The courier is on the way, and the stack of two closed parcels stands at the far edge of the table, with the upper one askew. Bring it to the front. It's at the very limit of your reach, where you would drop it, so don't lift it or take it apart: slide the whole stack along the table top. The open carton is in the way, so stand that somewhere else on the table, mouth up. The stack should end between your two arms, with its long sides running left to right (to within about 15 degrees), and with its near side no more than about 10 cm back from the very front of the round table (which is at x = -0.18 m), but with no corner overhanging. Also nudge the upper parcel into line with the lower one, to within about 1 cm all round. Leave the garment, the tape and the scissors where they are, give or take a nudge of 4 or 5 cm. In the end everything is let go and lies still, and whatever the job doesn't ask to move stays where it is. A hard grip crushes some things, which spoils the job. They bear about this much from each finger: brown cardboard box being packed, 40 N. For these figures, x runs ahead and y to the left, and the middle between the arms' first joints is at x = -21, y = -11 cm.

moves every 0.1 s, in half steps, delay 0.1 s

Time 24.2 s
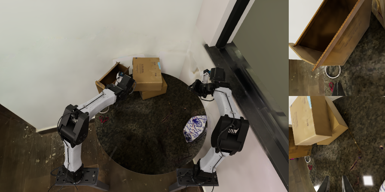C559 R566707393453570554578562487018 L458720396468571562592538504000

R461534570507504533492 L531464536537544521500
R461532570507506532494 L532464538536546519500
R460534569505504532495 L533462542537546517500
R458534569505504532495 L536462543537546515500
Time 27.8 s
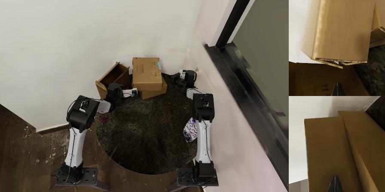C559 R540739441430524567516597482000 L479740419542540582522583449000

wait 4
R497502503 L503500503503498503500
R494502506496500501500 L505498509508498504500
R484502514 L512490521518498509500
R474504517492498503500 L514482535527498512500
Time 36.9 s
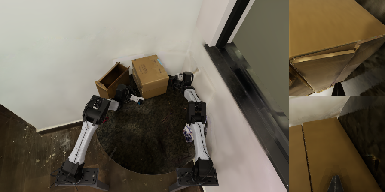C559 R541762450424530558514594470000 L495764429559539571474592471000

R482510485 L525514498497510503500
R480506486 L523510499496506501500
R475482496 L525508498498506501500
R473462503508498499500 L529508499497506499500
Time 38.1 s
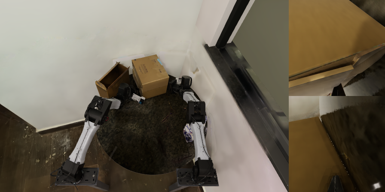C559 R540771447426534558515592465000 L497767431559542569471591470000

R467442503506492504500 L521500495
R469446502508492504500 L521500493
R468454500506490504500 L520498491
R471472495503490503500 L518496492
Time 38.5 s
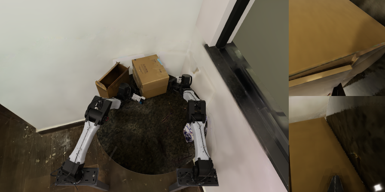C559 R540766448427534560515593466000 L497767431559542569471591470000

R471486491501490504500 L520496491
R473488490501490504500 L518496492
R475488489501490504500 L518496492
R475488489501490504500 L516496492
R476488491501490504500 L516496492
R476488491501492504500 L516496492
R476490491501492504500 L516496492
R478490491501492504500 L516496492
R478490491501492504500 L516496492
R478490491501492504500 L516496492
R478490491501492504500 L516496492
R478490491501492504500 L516496492
R478490491501492504500 L516496492
R478490491501492504500 L516496492
R478490491501492504500 L516496492
R478474486501488502500 L517480488
R479458482501486502500 L520464483
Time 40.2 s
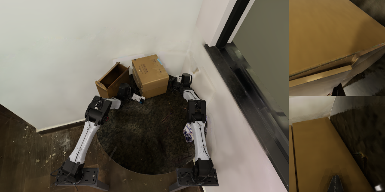C559 R540765448427533560515593466000 L497767431559542569471591469000

R483446468498478501500 L523448467499506498500
R487440456497472499500 L528430452499506498500
R496464438496466495500 L536424437501506496500
R507496422491462492500 L539422434506504492500
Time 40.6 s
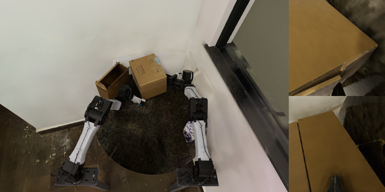C559 R538754446422533554518593469000 L498769425559547566469588464000

R518532405487464492500 L535422435511498490500
R530558397480466490500 L528418440518494490500
R539570390478470491500 L522410448521488488500
R540572389476474491500 L517400458526482489500
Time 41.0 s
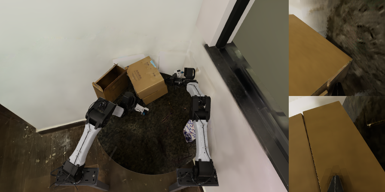C559 R536747436414534539527594477000 L505773407560554559466584458000

R542570387476478491500 L512396466530478488500
R540566387477482493500 L509394471532476487500
R535566387477484493500 L507396472532474487500
R534566389477486495500 L508394474533472485500
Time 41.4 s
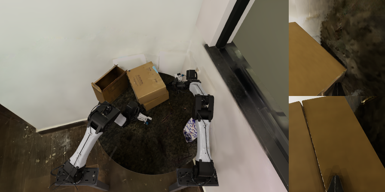C559 R538748424411536527532593482000 L508774391556556561464583457000

R532566390477488495500 L507392477533470485500
R534566389475490496500 L507390477533468485500
R532566388473490494500 L507392477532468483500
R534568387473492494500 L504392480534466482500
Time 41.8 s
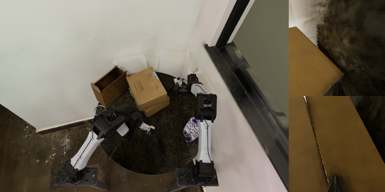C559 R539748413408534519532594486000 L512774375551557564463582457000

R534568387472492493500 L499396485532464483500
R537564392476494491500 L489406485529460486500
R550550411485496488500 L466436476519458494500
R559548419489496485500 L456460469515458499500
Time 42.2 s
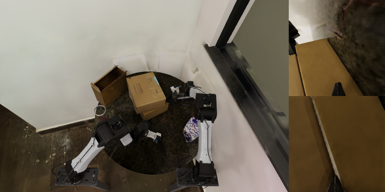C559 R535751397405531508529594482000 L521765363553548570469588464000

R557550419488494483500 L452468465511460502500
R556552416487492481500 L454464465511462502500
R554552410485490480500 L455462467509466501500
R553554408484486478500 L456466469507468502500
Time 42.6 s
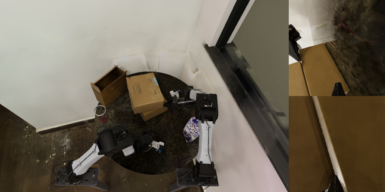C559 R535751387405530502529594485000 L523765349549547573470588463000

R554554429484490478500 L448470497508468504500
R553552433483488476500 L447474505508470504500
R551552434483488474500 L447476505508472504500
R552556436483488474500 L449480511508474504500
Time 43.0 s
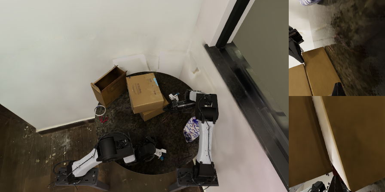C559 R534752380405531496531594487000 L524765339548548574471588462000

R552560440481490475500 L453484516508476504500
R557560457482494477500 L449486524508478504500
R563562468482498477500 L443490530510476505500
R566566477480500477500 L438496529510476505500
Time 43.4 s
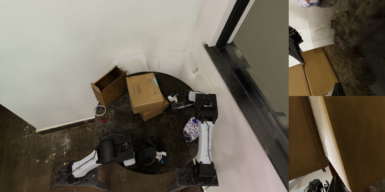C559 R534753376406533492533594490000 L524765335547548574471587461000

R570568483480500477500 L439496527510478505500
R569572481478502478500 L442496528510478503500
R571580472474502479500 L440498529510478505500
R572582469472502480500 L440498529510478505500
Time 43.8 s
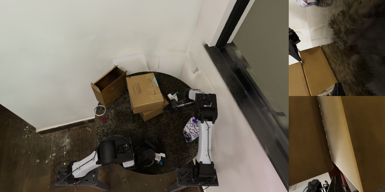C559 R534752379406534492534594493000 L522766334547548574471588461000

R574582475474502479500 L437502526510478505500
R576580476474502479500 L437502526510478505500
R574576470474502479500 L441500531510478505500
R571574465472502480500 L445494536510478505500
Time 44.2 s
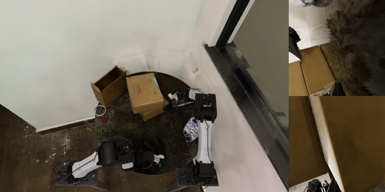C559 R535754381406534492534594494000 L521767331547548574471588461000

R567572462472502480500 L448490541510478505500
R567572462472502480500 L448490541510478505500
R566572463474502479500 L448492539510478505500
R567574462474504479500 L448492541510478505500
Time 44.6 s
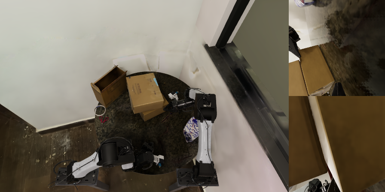C559 R536754381406534491535593493000 L520767331546548575471588461000

R559568463476502481500 L457490534508482504500
R544550468482500485500 L470488529507484502500
R523532473487496487500 L484488520506490500500
R509518482493494492500 L497488510504494499500
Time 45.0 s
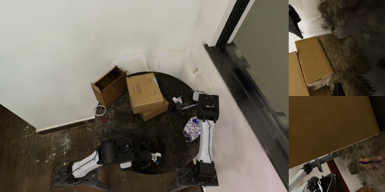C559 R544761378408538491539591483000 L514768335540547579471588462000

R503510490498496494500 L501490504
R501506496 L504492501
L504494501
L506494500
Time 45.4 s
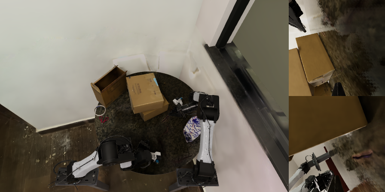C559 R545763376409541488542589481000 L513767336538546580472589463000

R497498505 L504496501
R497498503 L504498499
R497498503
R497498503
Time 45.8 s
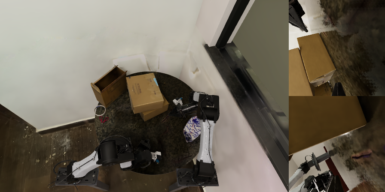C559 R545763376410541488542589481000 L514766336538545580473589463000

R497496505
R497496505
R497494503
R497494503 L504498499
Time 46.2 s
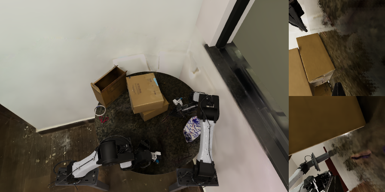C559 R545763376409541488542589482000 L514766336538546580473589463000

R499494503 L504498499
R499494504
R501494504
R501494504
R501496502
R503486501499500498500 L491494505
R503476501500502494500 L482488510498502501500
R507456502502502489500 L457476523494500502500
R512434504504504482500 L437468532493500504500
R514438510509502482500 L440472529496500506500
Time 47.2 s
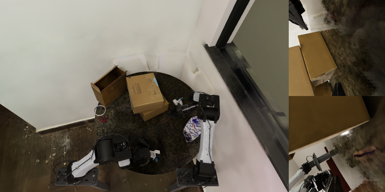C559 R544760376410542489543588480000 L511763338538547580474588461000

R515440518510502480500 L441476526496502506500
R515448520507504478500 L438482523494504508500
R515458518504504480500 L436484524492504509500
R514456529506506479500 L436478530494504508500
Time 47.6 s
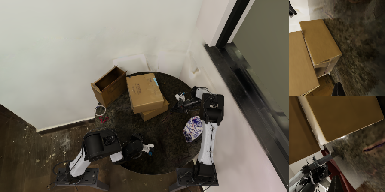C559 R546750379413548493549586482000 L501757344536549580476587458000

R512456540506508481500 L436476530494506508500
R510458547509508482500 L439486525495506510500
R505458558511508483500 L439486527493506511500
R503462564511508483500 L440486529493508511500
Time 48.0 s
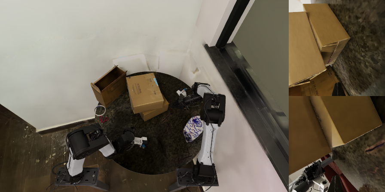C559 R546744383416554497553583481000 L491750351535549580477587456000

R500468563512508485500 L443488526493508511500
R497476566510510486500 L445486531493508511500
R493488566506512487500 L451488531491510511500
R494496563506510487500 L455492530489510512500
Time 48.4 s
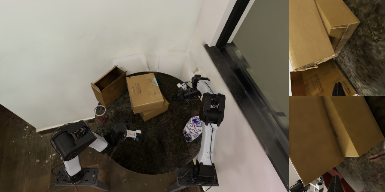C559 R545738393418557504556581483000 L482744359534550580478586455000

R486508564507510489500 L467486539491510511500
R483522563502512489500 L482482546491510510500
R482526559502512489500 L489482548492510509500
R481524557505510490500 L500488544492508507500
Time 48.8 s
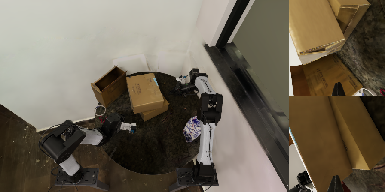C559 R542735401420559509557580483000 L476739368532553579476585453000

R483522550505510490500 L509498533492510507500
R486520545506510492500 L513502527492508507500
R490522539506508492500 L510508524492506507500
R493522536506508492500 L506516519491506510500
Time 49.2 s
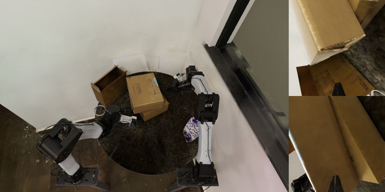C559 R538735407421560512558579481000 L477733375534553578476585453000

R495522535506506492500 L505524513491504510500
R496522531506506492500 L506528511491504510500
R495520529508504491500 L506528511492504507500
R494522527506504492500 L508524512492504507500
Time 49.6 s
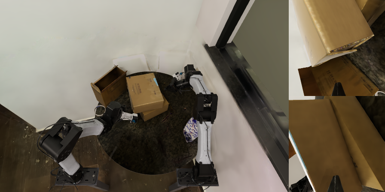C559 R536735409422561514558579480000 L478732378533554577475584452000

R494520527508504493500 L508522512494504506500
R498520526508504493500 L508522510494504506500
R501520523506504494500 L504524505494504506500
R505522520506502494500 L501526502494504506500
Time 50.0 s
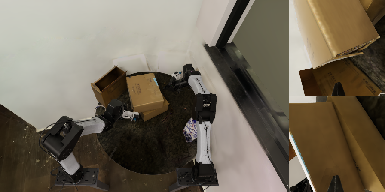C559 R534735411422561516558579480000 L479732380533555577474584451000

R506522517504502494500 L500526500496502506500
R506522517506502494500 L500526500496502506500
R506522517506502494500 L500524500496502506500
R505518513504502494500 L500524500496502506500
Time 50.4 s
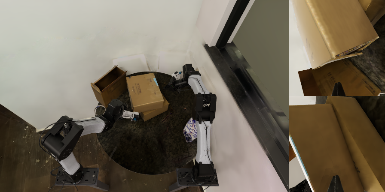C559 R535736411423562516559579480000 L480732379533556576474583451000

R503512509 L501520502
R502506506 L501512502
hold
R499496503
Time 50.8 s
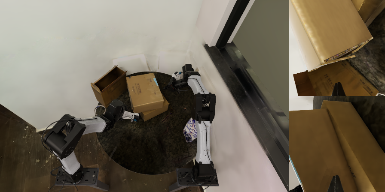C559 R535739413424563518560577481000 L479735379532558575472581449000

R498496501
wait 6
R496500499 L503502503497500499500
R489504499501500497500 L507504508496500499500
R474512498502502493500 L517512518487500500500
R461522498502504489500 L522520522481498500500
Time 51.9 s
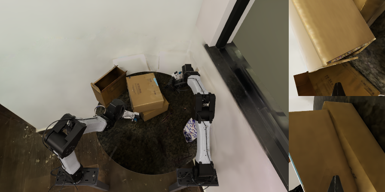C559 R534739413425563518561577481000 L481735381533558575471581449000

R460520495501504491500 L527520516481498500500
R466502499504504492500 L523522505484498501500
R482484510508506497500 L525520492488498502500
R496476514508506499500 L529518486490500501500
